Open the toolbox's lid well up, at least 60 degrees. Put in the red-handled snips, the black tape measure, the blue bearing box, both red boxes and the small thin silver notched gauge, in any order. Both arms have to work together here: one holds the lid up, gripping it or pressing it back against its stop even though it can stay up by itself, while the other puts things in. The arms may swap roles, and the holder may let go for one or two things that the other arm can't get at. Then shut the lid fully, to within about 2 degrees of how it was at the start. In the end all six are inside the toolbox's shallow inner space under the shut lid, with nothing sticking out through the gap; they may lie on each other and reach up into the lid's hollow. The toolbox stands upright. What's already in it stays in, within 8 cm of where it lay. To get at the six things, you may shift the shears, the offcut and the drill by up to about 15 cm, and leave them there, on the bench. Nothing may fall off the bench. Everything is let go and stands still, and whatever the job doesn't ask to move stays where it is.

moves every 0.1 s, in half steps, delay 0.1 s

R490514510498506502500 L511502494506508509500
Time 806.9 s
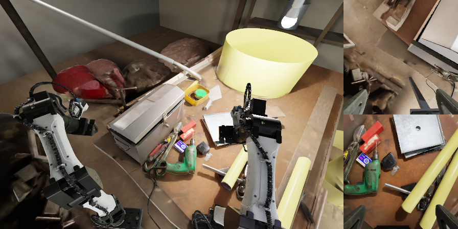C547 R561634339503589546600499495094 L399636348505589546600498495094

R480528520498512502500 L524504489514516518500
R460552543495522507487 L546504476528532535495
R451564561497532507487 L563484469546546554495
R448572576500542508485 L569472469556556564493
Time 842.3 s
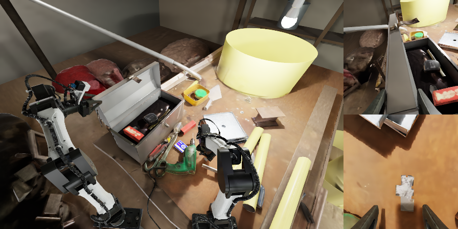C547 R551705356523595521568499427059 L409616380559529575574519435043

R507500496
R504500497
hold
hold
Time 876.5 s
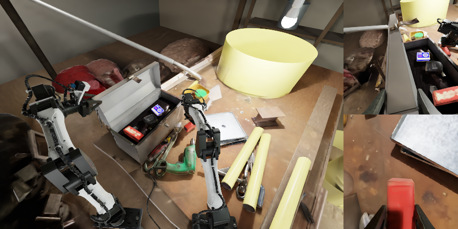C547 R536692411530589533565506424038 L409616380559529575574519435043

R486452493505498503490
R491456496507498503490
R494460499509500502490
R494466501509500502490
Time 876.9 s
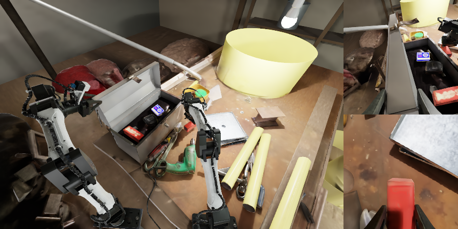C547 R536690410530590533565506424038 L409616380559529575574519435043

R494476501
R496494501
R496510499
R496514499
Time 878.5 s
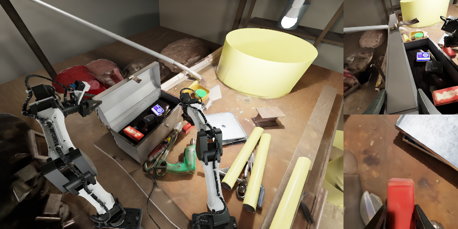C547 R529684403525590535574506433038 L409616380559529575574519435043

R368322456527414505490
R372346453523412501490
R375370446516412499490
R365390448514408497490
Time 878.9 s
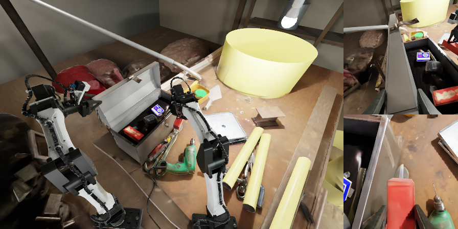C547 R508658395503585553594516470038 L409616380559529575574519435043

R357392448516404499490
R341412451520398500490
R330440457525392501490
R318472468531388500490
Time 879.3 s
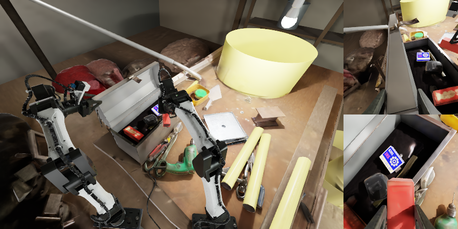C547 R486643389477579557597517516038 L409616380559529575574519435043

R306486481538386505490
R314504499540394508490
R328514507541404512490
R376544513526432507490
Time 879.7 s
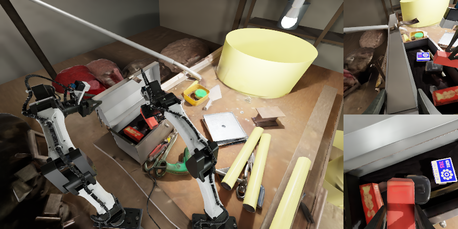C547 R460643383450574546577513563038 L409616380559529575574519435043

R416564517513458502490
R445566521504476499490
R460564523500484498490
R467546519500488500490
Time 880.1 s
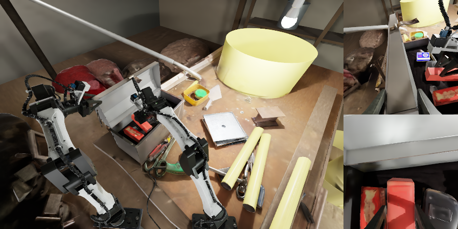C547 R450655384444575536564510576038 L409616380559529575574519435043

R470532514500488502490
R475516507503490504490
R478506504503490505490
R480506502503490504490
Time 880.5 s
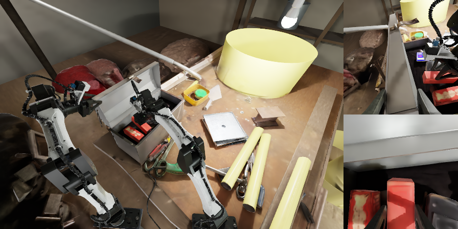C547 R449660385445576535563510577038 L409616380559529575574519435043

R480506504503490504490
R480506504503490504518
R480506504503490504518
R482506504501492504513
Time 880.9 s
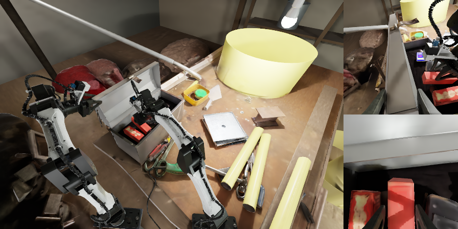C547 R448659385444575535562510578048 L409616380559529575574519435043

R488514502
R492516502
R496510503
R498506502
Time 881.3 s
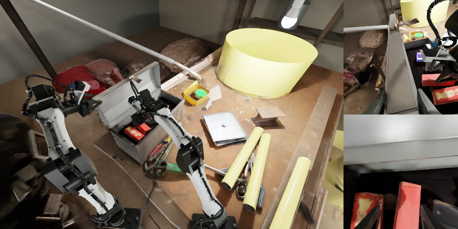C547 R446660385442575533559511580054 L409616380559529575574519435043

hold
hold
R502496500
hold
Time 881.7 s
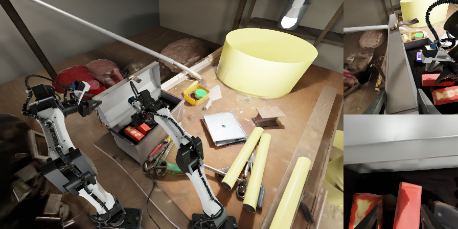C547 R446661386442575533559511580054 L409616380559529575574519435043

hold
hold
hold
hold
hold
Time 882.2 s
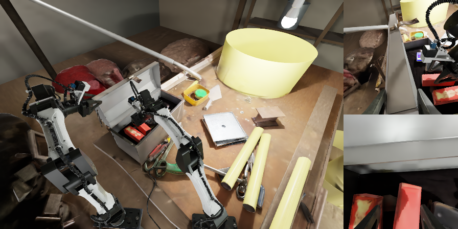C547 R446661386442575533559511580054 L409616380559529575574519435043

R502498500
R502494500
R502492500
R502492500
R516482489
R532472479
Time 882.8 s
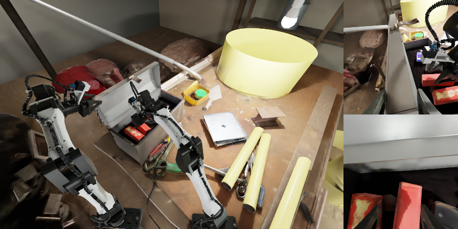C547 R446662386443575532559511580054 L409616380559529575574519435043

R563452459500504502500
R584418450505508505500
R601408445502538512500
R613418452497566515500
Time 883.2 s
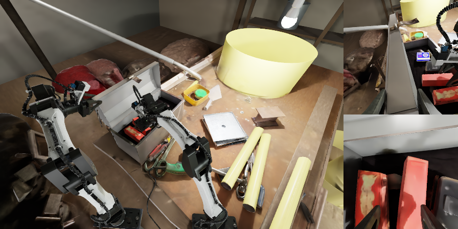C547 R454661376446579529561513578054 L409616380559529575574519435043

R620450459487592515500
R618472470482604514500
R608504478478610511500
R598526480478614511500
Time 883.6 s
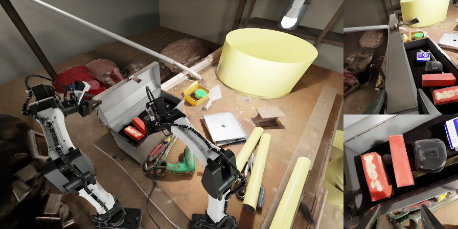C547 R471654365455579541584522550054 L409616380559529575574519435043

R581556485475616509500
R565578487475616509500
R550600494477616509500
R541616502479616508500
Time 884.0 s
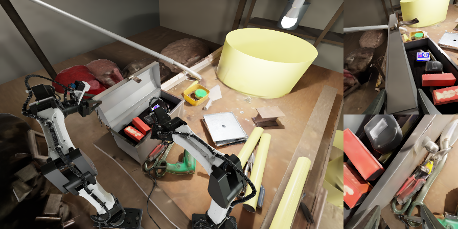C547 R480663360476585547596528499054 L409616380559529575574519435043

R533632514481608506500
R531648520480600502500
R528630529487572498500
R525604534495546497500
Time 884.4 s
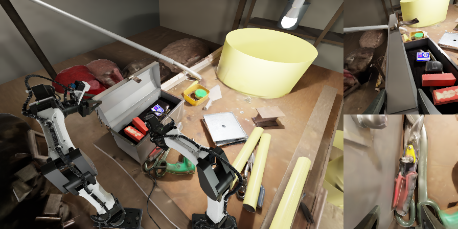C547 R483682360494590543583528452054 L409616380559529575574519435043

R524560528503526495500
R523532522505518495500
R526518515503514493500
R527518511500512490500
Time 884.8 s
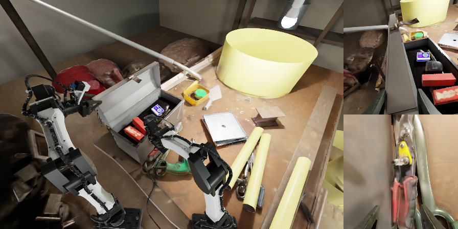C547 R482690363496590543577530443054 L409616380559529575574519435043

R530520508500510488500
R530520506500510488500
R527520505498508490500
R523516501498506492500
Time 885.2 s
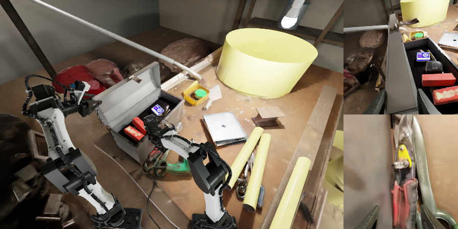C547 R483690364498590544575530442054 L409616380559529575574519435043

R516512499497502495500
R507506496
R501502496
R501502496
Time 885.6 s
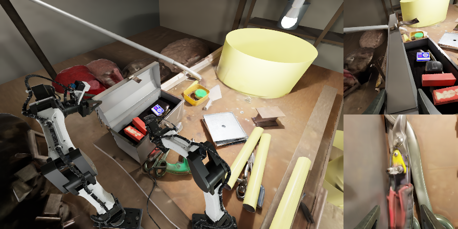C547 R485692364501590544575528440054 L409616380559529575574519435043

R501502496
R501502496
R501502496
R501502496
R501502496
hold
R502520508500496498500
R504538518500494498500
R502550522500494498500
R498548529502494502500
R486530531506494507500
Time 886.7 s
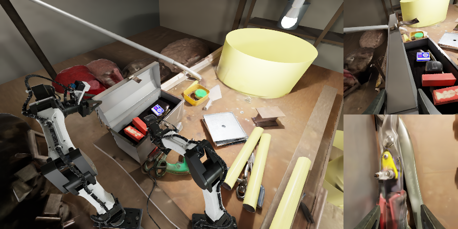C547 R488699365505591540576523439054 L409616380559529575574519435043

R482516530508496509500
R479510529508496511500
R481510524506496509500
R483510518506496509500
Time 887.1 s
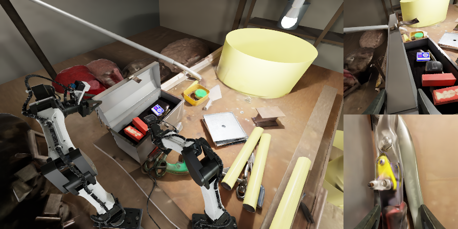C547 R488703367505591541576523440054 L409616380559529575574519435043

R484512511506496509500
R486508509504496509500
R486508509504496509500
R486508509504496507500
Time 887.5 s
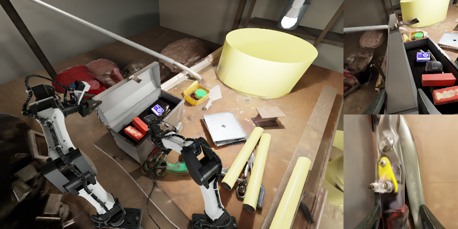C547 R488704368505591541577523440054 L409616380559529575574519435043

R486508509504496509500
R486508509504498509500
R486508509504498509500
R486508509504498509500
R486508509504498509500
R486508509504498509500
R486508509504498509500
R486508509504498509500
R486508509504498509500
R486508509504498509500
R486506509504498509493
R486506509504498509493
R485506507504498507473
R487506505502498508477
R494506501499498504487
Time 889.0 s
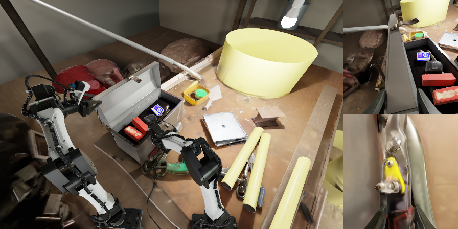C547 R486703369502590543576526441038 L409616380559529575574519435043

R496508499498498502488
R496508499498498502488
R494498501
R491488506
R491474508
R489460508
R491436508
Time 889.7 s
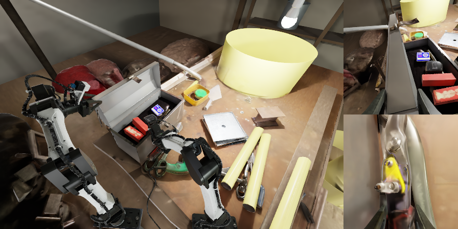C547 R486703369503590543577526441038 L409616380559529575574519435043

R491414506
R505388495508500511490
R518366486516500517490
R543354471529500531490
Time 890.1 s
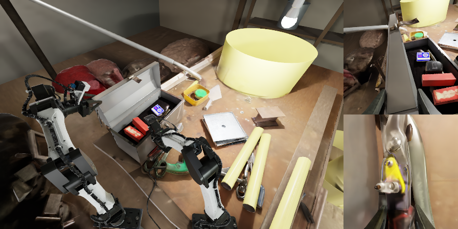C547 R487701368502592539577523441038 L409616380559529575574519435043

R563342460539500543490
R545364481538500537490
R502388520537500531490
R465408546533496524490
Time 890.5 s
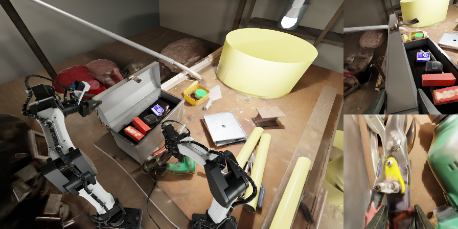C547 R501691357496591541573531439038 L409616380559529575574519435043

R459424541529496521490
R464426536526496517490
R466426535526496517490
R470428535526496515490
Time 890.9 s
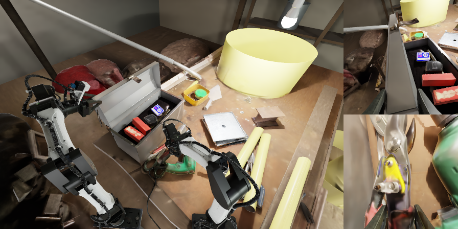C547 R500690358493590544572535440038 L409616380559529575574519435043

R474432532523498514490
R479440527521498512490
R485460517514500507490
R493486506505500503490
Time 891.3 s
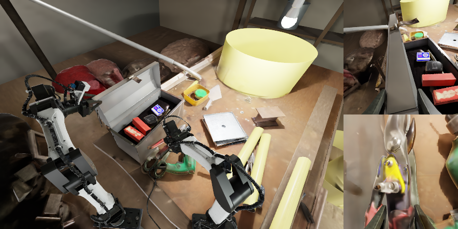C547 R497682362487584552570545445038 L409616380559529575574519435043

R498504498
R501510496
R502510498
R502510498
R504510497
R504510497
R504510497
R504510497
R504510497
R502510498
R505486497498498498490
R507462496500496500490
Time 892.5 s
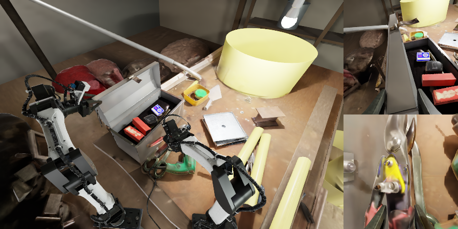C547 R496680363485583554569547446038 L409616380559529575574519435043

R514416497502492502490
R516378497505488505490
R514350507506482509490
R518338519508482511490
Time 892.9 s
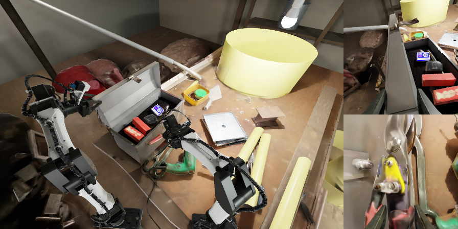C547 R495670364483583554571548449038 L409616380559529575574519435043

R504366540506482509490
R487408554503480505490
R459468580496478503490
R443518600490478500490
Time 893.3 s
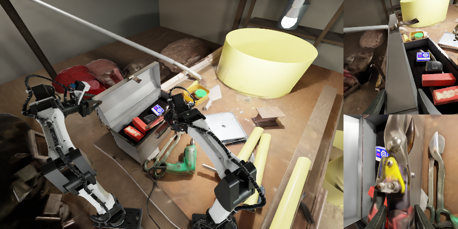C547 R494644374474574562570559459038 L409616380559529575574519435043

R438540607488480500490
R439532609493482504490
R440522598501486506490
R445516589506490507490
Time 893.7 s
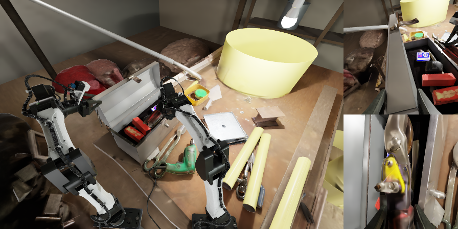C547 R482648393469576557573558463038 L409616380559529575574519435043

R455520570507492507490
R459526557510494508490
R476522531505494505490
R484506522507496507490
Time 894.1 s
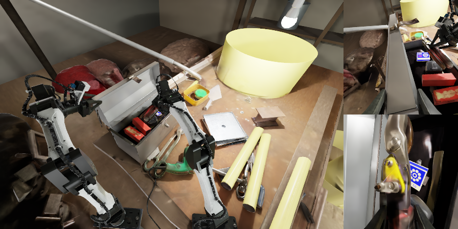C547 R476652404467574559572560465038 L409616380559529575574519435043

R488492519510496508490
R488488519510496508490
R489492515507496507490
R490492512506496507490
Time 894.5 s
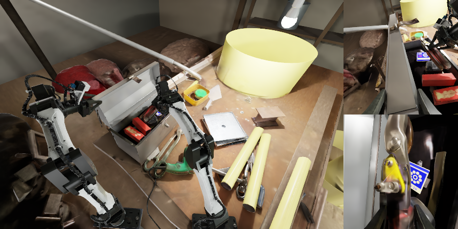C547 R476653405467573560572561466038 L409616380559529575574519435043

R492494512505496505490
R494498509503496504490
R495502505
R496504503
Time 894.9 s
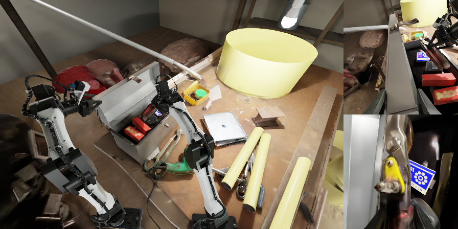C547 R474652406464571561571563468038 L409616380559529575574519435043

R498506502
R500506502
R500504502
hold
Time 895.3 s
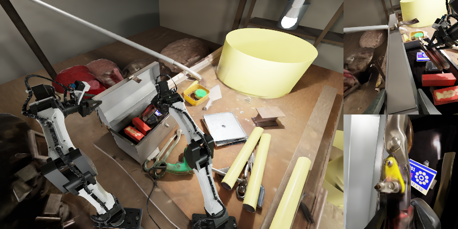C547 R474652406463571560571563469038 L409616380559529575574519435043

hold
R500494500
R500494500
R500492500
R502494500
